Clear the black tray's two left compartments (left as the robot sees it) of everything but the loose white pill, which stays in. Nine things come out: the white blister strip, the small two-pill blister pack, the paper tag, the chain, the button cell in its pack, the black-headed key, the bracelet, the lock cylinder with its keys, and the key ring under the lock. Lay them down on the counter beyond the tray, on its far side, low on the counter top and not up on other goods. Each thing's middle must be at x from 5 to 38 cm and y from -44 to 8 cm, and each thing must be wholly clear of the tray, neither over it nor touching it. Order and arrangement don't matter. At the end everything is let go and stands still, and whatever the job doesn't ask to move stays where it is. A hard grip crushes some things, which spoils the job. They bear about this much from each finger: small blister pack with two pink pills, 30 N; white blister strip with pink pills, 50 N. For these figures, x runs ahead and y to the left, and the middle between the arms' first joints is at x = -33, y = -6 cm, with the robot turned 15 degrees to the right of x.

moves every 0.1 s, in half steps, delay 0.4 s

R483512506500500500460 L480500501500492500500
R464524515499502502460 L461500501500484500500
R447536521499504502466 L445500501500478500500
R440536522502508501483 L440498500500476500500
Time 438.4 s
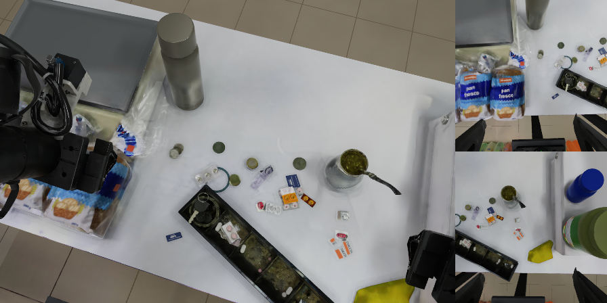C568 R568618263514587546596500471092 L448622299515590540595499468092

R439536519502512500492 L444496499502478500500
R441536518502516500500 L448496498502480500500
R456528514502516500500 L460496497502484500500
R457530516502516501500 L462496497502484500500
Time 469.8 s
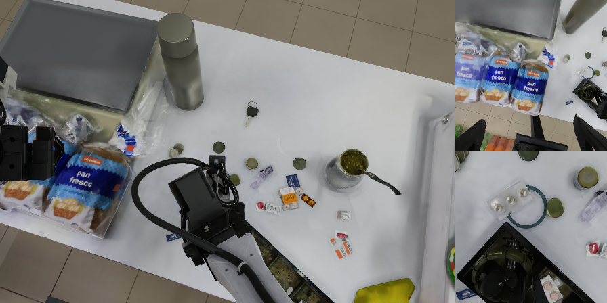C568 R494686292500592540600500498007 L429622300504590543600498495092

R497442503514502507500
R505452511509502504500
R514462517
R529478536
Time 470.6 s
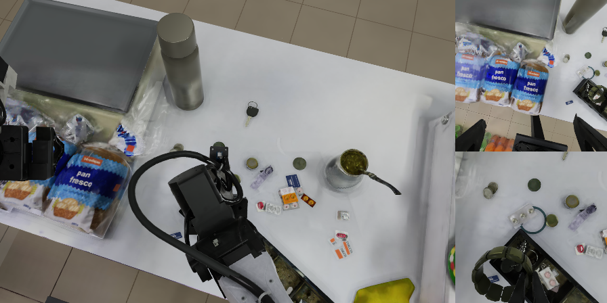C568 R494672294495587549600507499007 L429622300504590543600498495092

R543516560497496495500
R544512566497494495500
R550512574497496495500
R555514576497496495500
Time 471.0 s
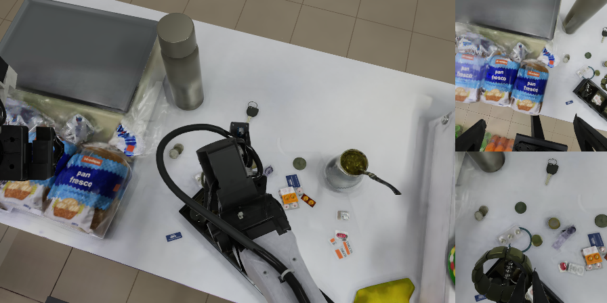C568 R504669305497585552600506496007 L429622300504590543600498495092

R556518573497496495500
R556518573497496495500
R539516552495496497500
R539518552495496497500
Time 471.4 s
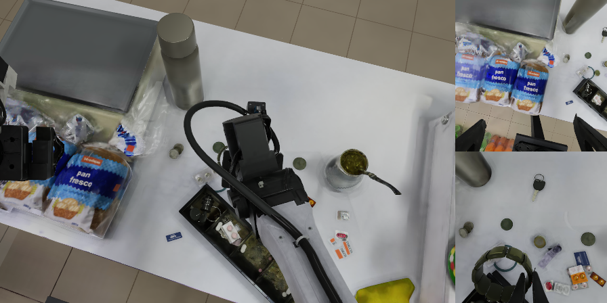C568 R512669316498585553600505496007 L429622300504590543600498495092

R545518561495496497500
R556520573497496497500
R545522553495498495500
R543524552495496495500
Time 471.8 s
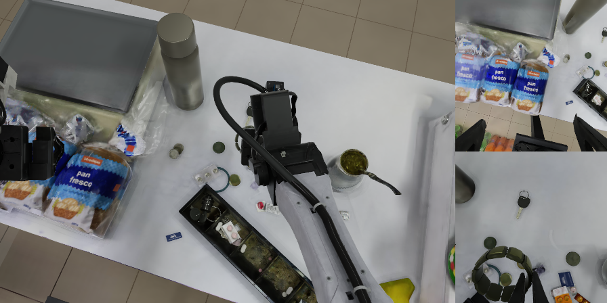C568 R519669325499585553600504497007 L429622300504590543600498495092

R543522560497496497500
R556526573
R547530551
R541542552
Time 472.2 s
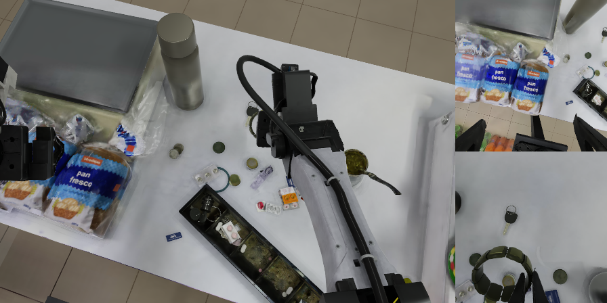C568 R526670333500585552600502497007 L429622300504590543600498495092

R534550558497496497500
R538556565
R535554543495498497500
R525558529494500499500
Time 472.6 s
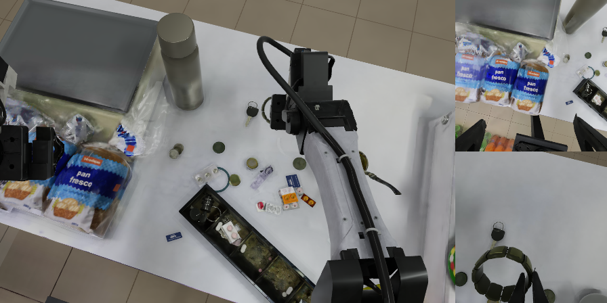C568 R533672344500584553600501497007 L429622300504590543600498495092

R513556520
R508558519
R508558517
R508552517
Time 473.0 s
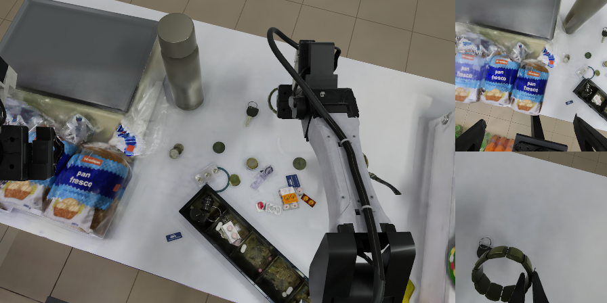C568 R537677350501585553600500498006 L429622300504590543600498495092

R510544516
R509540514
R509540514
R509542514
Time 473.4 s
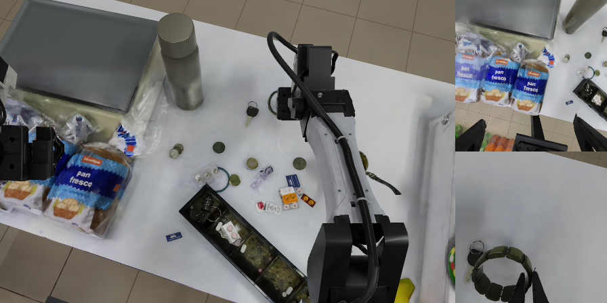C568 R537683351501585552600501498006 L429622300504590543600498495092

R509544512496500499500
R509540510
R511532510
R510526508
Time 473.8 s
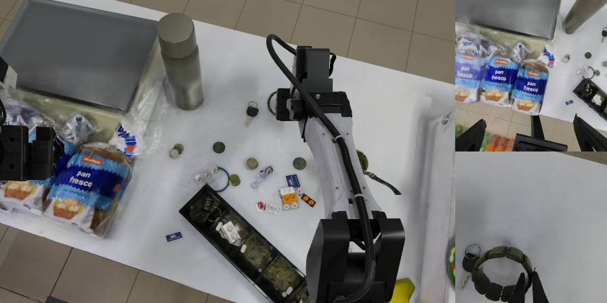C568 R537685352501585553600501498006 L429622300504590543600498495092

R510524508
R510526506
R510526506
R510526506
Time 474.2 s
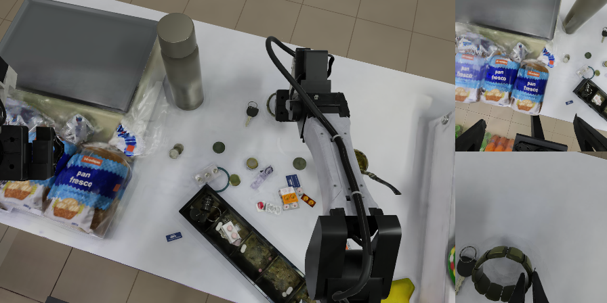C568 R537687353501585552600501498006 L429622300504590543600498495092

R510526506
R510526506
R510526506
R510526506
R510526506
R510526506
R510526506
R510526506
R510526506
R509524504
R509518504
R509516504
R509516502
R509516502
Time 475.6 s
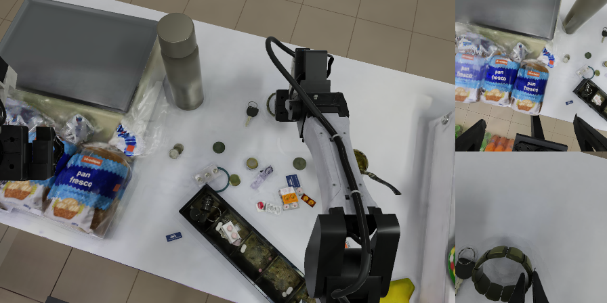C568 R537688353501585552600500498006 L429622300504590543600498495092

R509516502
R509516502
R509516502
R509516502
R509516502
R506512501
R504506499
hold
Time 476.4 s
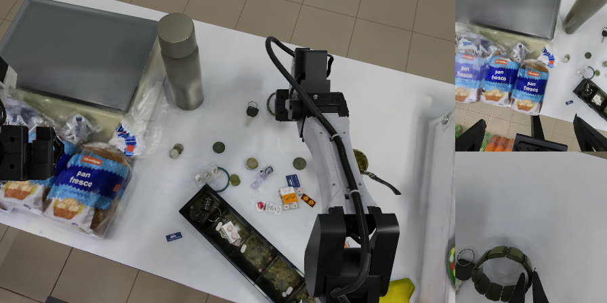C568 R537688354501585552600500498006 L429622300504590543600498495092

hold
hold
R500500500498500500526
R500500500498500500526
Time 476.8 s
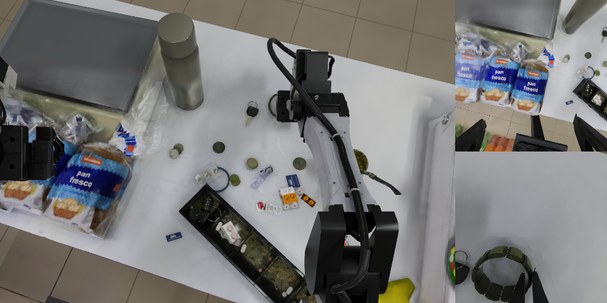C568 R538690354501586552600500498006 L429622300504590543600498495092

R500502500500500500514
R500506498
R501508498
R501508496
R501508496
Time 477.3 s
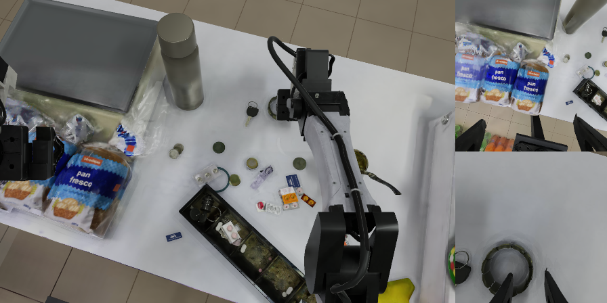C568 R538689354501586552600500498031 L429622300504590543600498495092

R501508496
R500494498502500500500
R500480500
R500462500506500501500
R500440500508500500500
R492430481504500501500
R483418461500502500500
R465418447500504502500
R446432437499506502500
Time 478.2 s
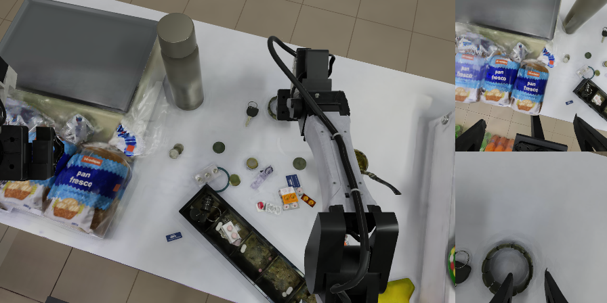C568 R538689354501586551600500498031 L429622300504590543600498495092

R446458443497506503500
R434476439495508503500
R437484433495510503500
R440480430496512501500
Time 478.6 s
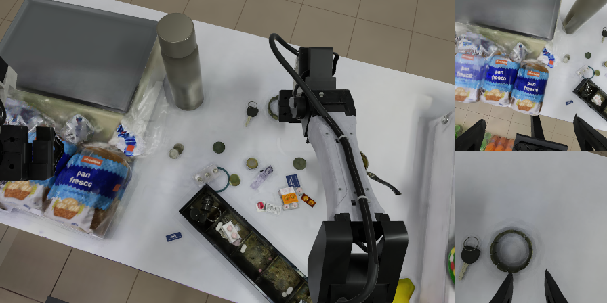C568 R536681347501587549600501497031 L429622300504590543600498495092

R437470435500514502500
R435468435502514501500
R440472436500516502500
R439476434500516502500
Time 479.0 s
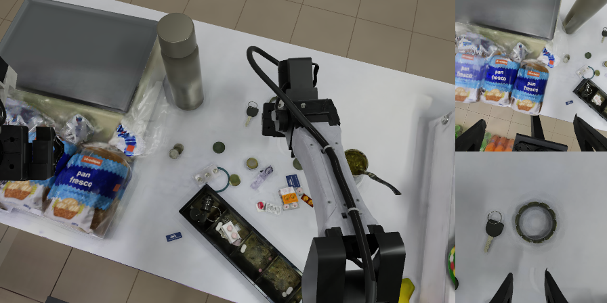C568 R526683337499591542600503496031 L429622300504590543600498495092

R441478432500516502500
R443480433499516502500
R443478433500516502500
R444480429500516502500
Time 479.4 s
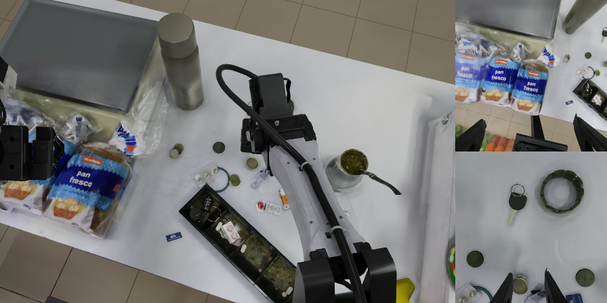C568 R516682327499592540600504493031 L429622300504590543600498495092

R446482428498516500500
R446484428499516502500
R449486430499516502500
R455486432498516500500
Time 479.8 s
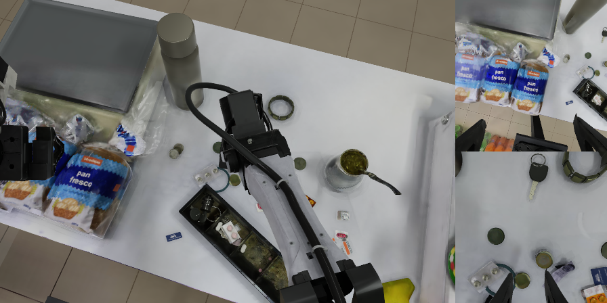C568 R505682316499593536599505488031 L429622300504590543600498495092

R469484446500514500500
R477488454500512500500
R482492459500512498500
R483494461500510498500
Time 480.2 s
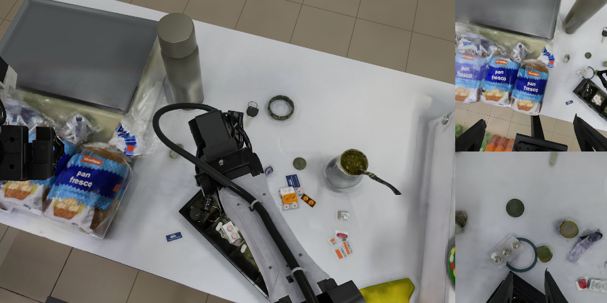C568 R496683308499594533599506485031 L429622300504590543600498495092

R484494465499508496500
R488494468499508496500
R491494471501508496500
R492494475501508498500
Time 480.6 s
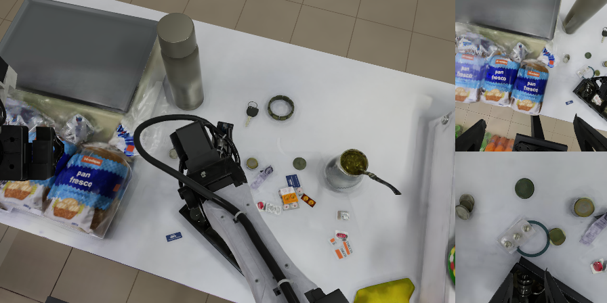C568 R492683304499595531598507481031 L429622300504590543600498495092

R492496473501506496500
R493498471501506496500
R496498474501504496500
R501496477501504496500
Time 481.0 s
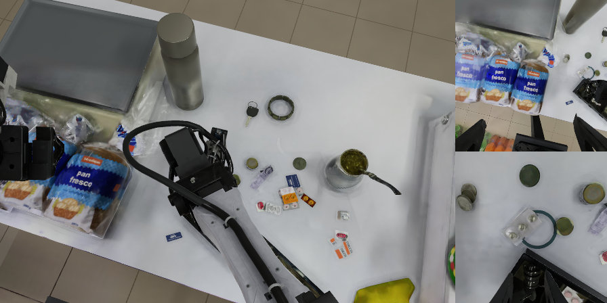C568 R489683301500595530598507479031 L429622300504590543600498495092

R504494483501504496500
R504494483501504496500
R504494483503504495500
R504494483503502495500
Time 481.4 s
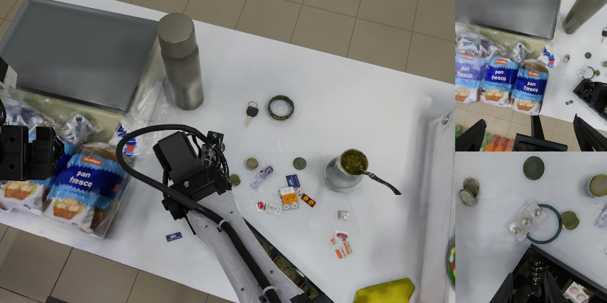C568 R487684300500596529597507478031 L429622300504590543600498495092

R504494483503502495500
R505492485503502495500
R503492485503502495500
R503492485503502495500
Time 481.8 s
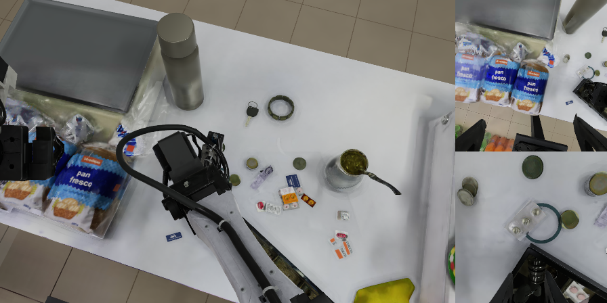C568 R488684300500596529597507478031 L429622300504590543600498495092

R503492485503502495500
R503492485503502495500
R503492485503502495500
R503492487
R504490493
R503490497
R503494497
R501494498
R501494498
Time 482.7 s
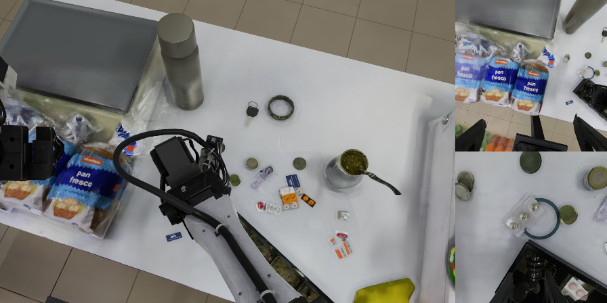C568 R488684298502596529597505478031 L429622300504590543600498495092

R501494498
R501494498
R501494498
R501494498
R501494498
R501496498
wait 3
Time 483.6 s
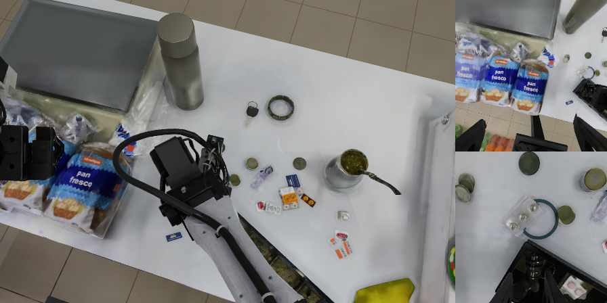C568 R488683298502595530597505477031 L429622300504590543600498495092

R499512496498500499500
R501522496495500497500
R503532493493500496500
R503538493490500494500
R504544493490500494500
R503548493488500494500
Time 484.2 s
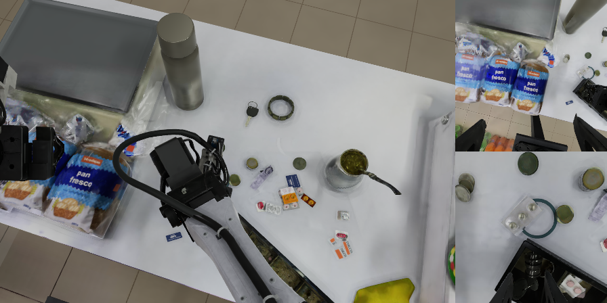C568 R488683297502595530597505477031 L429622300504590543600498495092

R504550493488500493500
R504552493488500493500
R504550493488500494500
R503548493490500494500
R503542493490500494500
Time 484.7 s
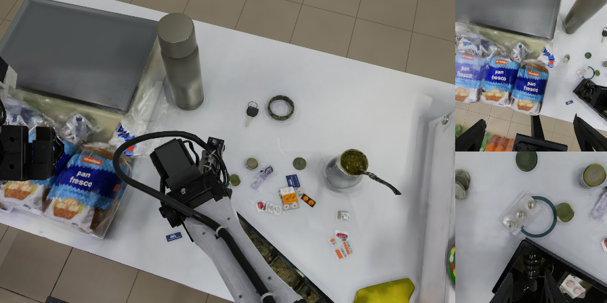C568 R488685297504596528597503477031 L429622300504590543600498495092

R503538495491500496500
R503536495493500496500
R501534496493500496500
R503534495493500496500
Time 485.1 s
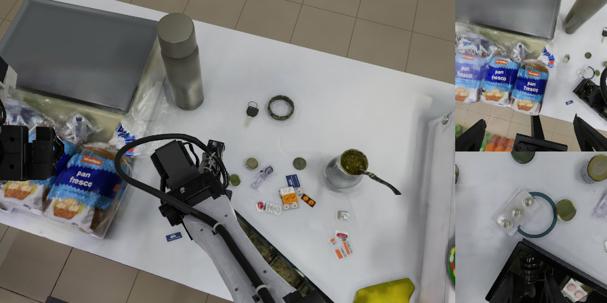C568 R489688296505596526597501477031 L429622300504590543600498495092

R503534495493500496500
R503534495493500496500
R503534495493500496500
R503534495493500496500
R501528498493500497500
R500514500
R498508500
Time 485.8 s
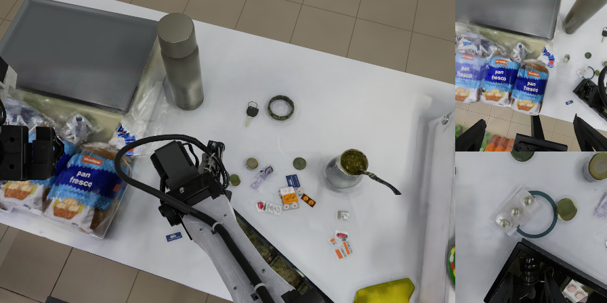C568 R489689296505597525597501477031 L429622300504590543600498495092

R498508500
R498508500
R498508500
R498508500
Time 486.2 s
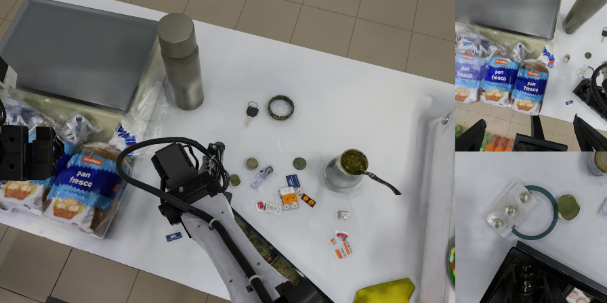C568 R489691296507597523597499477031 L429622300504590543600498495092

R498508500
R498506500
R498506500
R498506500
R498506500
R498506500
R498506500
R498506500498500500494
R498506500498500500494
R498504500498500500488
R500502500500500500488
R500502500500500500488
R500502500500500500494
R500502500500500500494
R500502500500500500494
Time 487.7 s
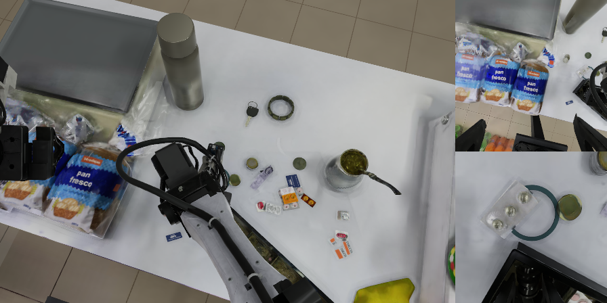C568 R489692296507597523597499477025 L429622300504590543600498495092

R500502500500500500504
hold
hold
R499486502503500503500
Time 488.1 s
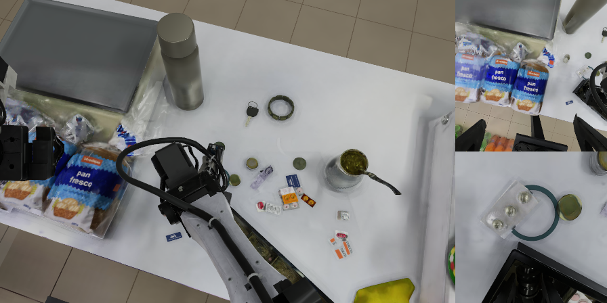C568 R489692296507597523597499477025 L429622300504590543600498495092

R497468505507500504500
R496448507512500507500
R492426510517500510500
R492404510522500513500
R491386512526500516500
R500388518524500515500
R511404520519500510500
R534428531514498505500
R552436547514498505500
R568436564517498504500
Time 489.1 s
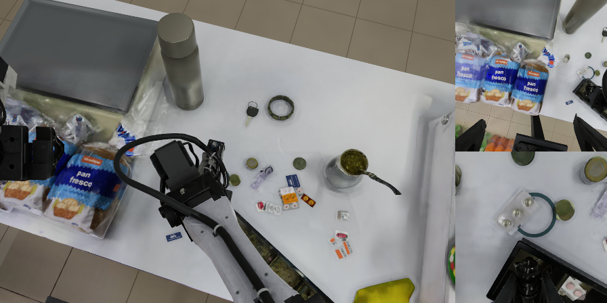C568 R488683297503595530597504477025 L429622300504590543600498495092

R572438569519498504500
R551440560517494504500
R549444560517492504500
R552448564517492502500
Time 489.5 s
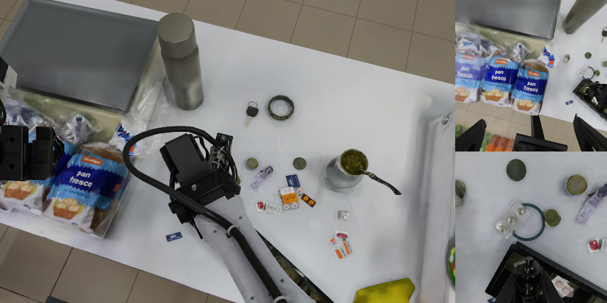C568 R498682301505595530597503475025 L429622300504590543600498495092

R561456566515494503500
R565462569515494501500
R567468568515494501500
R570466570514494499500
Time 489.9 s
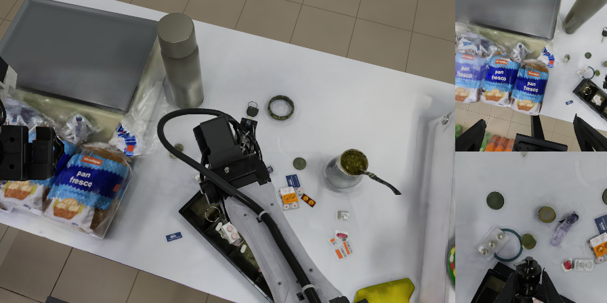C568 R507679308505594533597503475026 L429622300504590543600498495092

R547464553513494501500
R548462555515492501500
R551462560515492501500
R568462570516494498500
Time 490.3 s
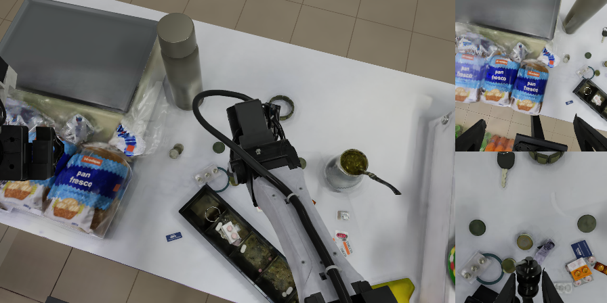C568 R519680316507593535597502474026 L429622300504590543600498495092

R554462553514496499500
R554462553514494499500
R555460561514494499500
R569460568516494498500
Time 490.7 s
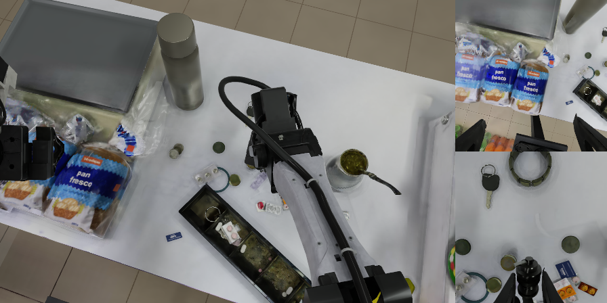C568 R527681323508593537597502475026 L429622300504590543600498495092

R557462550512496499500
R557464548512494499500
R556464557514494499500
R568468562514494497500
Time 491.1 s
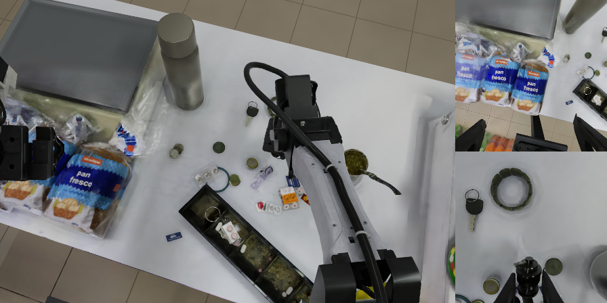C568 R536682330510592539597501475026 L429622300504590543600498495092

R556468544510496498500
R552476545510494498500
R550480556514494499500
R554486563514494499500
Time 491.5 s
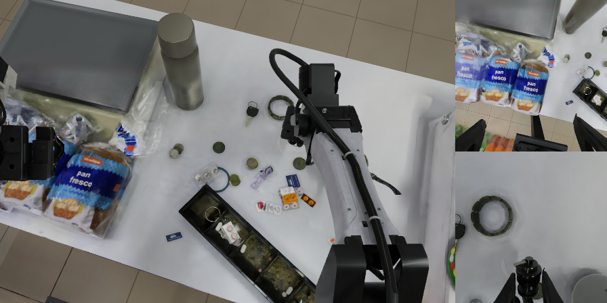C568 R545683337511590541597500475026 L429622300504590543600498495092

R546484549512496499500
R531488536510496500500
R515486529510496500500
R509488529511496502500
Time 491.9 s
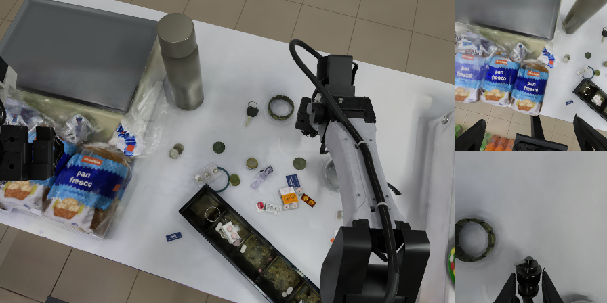C568 R551686344512590542597499475026 L429622300504590543600498495092

R509486529511496502500
R509482529511496502500
R510482526511496502500
R509488522509496502500
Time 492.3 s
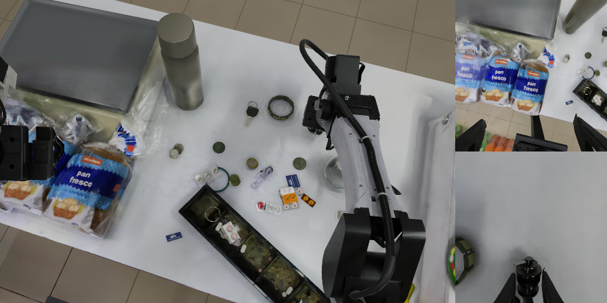C568 R554692346512590541597498475026 L429622300504590543600498495092

R508492519507496503500
R510498518506496501500
R509504514
R509504510
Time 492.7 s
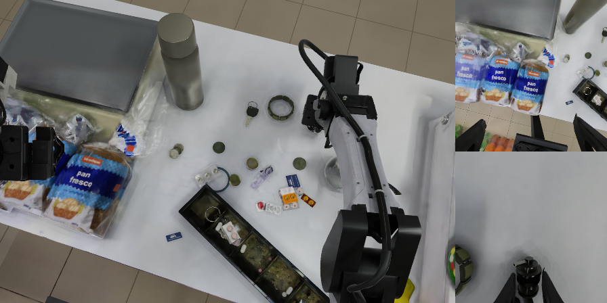C568 R555692349512589544597499476026 L429622300504590543600498495092

R510504506
R509504504
R509504504
R509504504
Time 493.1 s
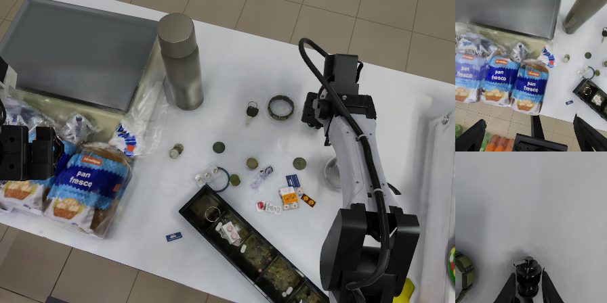C568 R555692350512588546597499476026 L429622300504590543600498495092

R509504504
R509504502
R508504500
R508504500
R508504500
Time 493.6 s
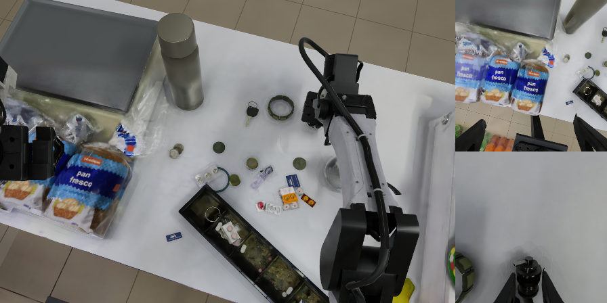C568 R555692351512588546597499477026 L429622300504590543600498495092

R508504500
R508504500
R508504500
R508504500
R508504500
R508504500
R508504500
R508504500
R506504501
R504504499
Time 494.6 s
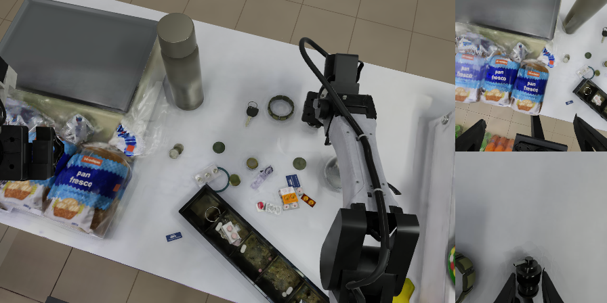C568 R555692351511588547597499477026 L429622300504590543600498495092

R506504499
R506504499
R506504499498502500514
R506504499498502500508
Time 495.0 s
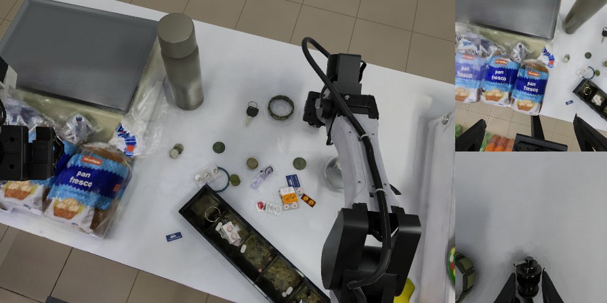C568 R555692351510588547598501478026 L429622300504590543600498495092

R506500499
R503478503
R503478503
R503478503
R503478503
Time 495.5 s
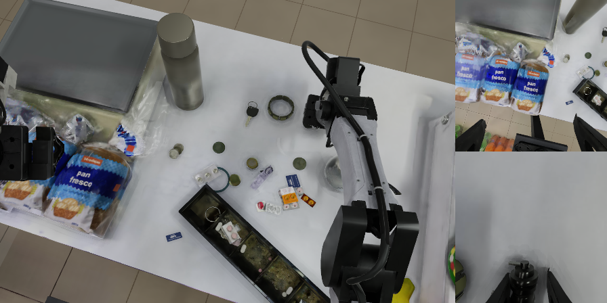C568 R555695350509589545598501478034 L429622300504590543600498495092

R503478503
R503478503
R504464507508502498500
R502450510510502498500
R504430509512502497500
R504410509514502497500
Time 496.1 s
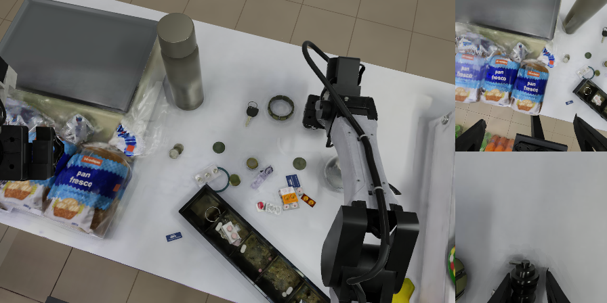C568 R555695350509589544598501478034 L429622300504590543600498495092

R492394492510502498500
R482378477506502499500
R462382468506500501500
R442396462508500500500
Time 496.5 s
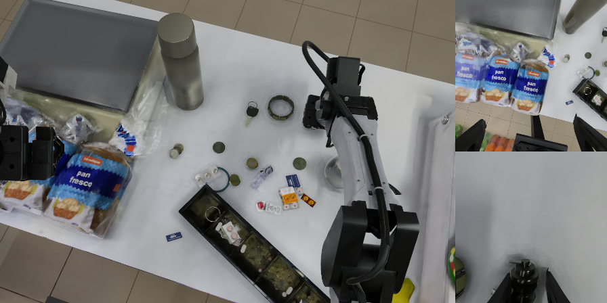C568 R555695349509590543598501478034 L429622300504590543600498495092

R439426461504502501500
R426450456500502502500
R423462450499502502500
R421462445499502502500
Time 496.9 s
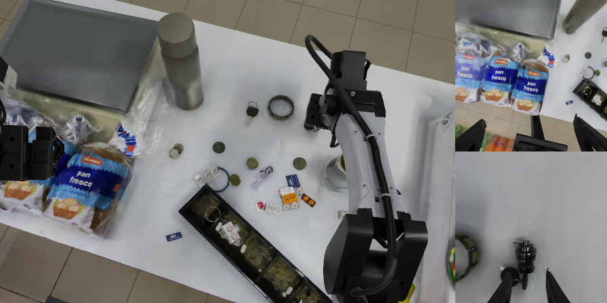C568 R552685343508591541598501478034 L429622300504590543600498495092

R420454447501504504500
R420450449503504503500
R422452448503504503500
R424456446503504503500
